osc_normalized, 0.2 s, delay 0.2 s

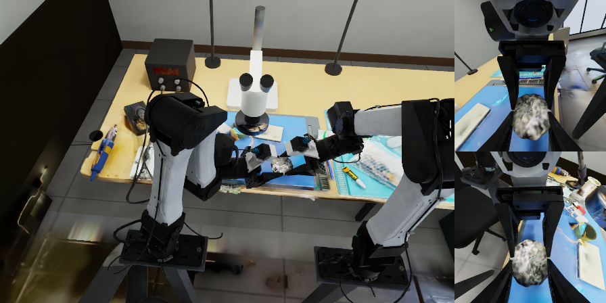R 243 -61 63, -7 80 -60, 95 24 21, 50. L 238 -33 59, 29 -94 -20, -94 -24 -23, 50. Camera -236 63 722, 61 5 -79, 9 -100 0

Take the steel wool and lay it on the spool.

[-0.002, 0.001, 0.000, 0.000, 0.000, 0.000, -0.60, -0.003, 0.001, 0.000, 0.000, 0.000, 0.000, 0.07]
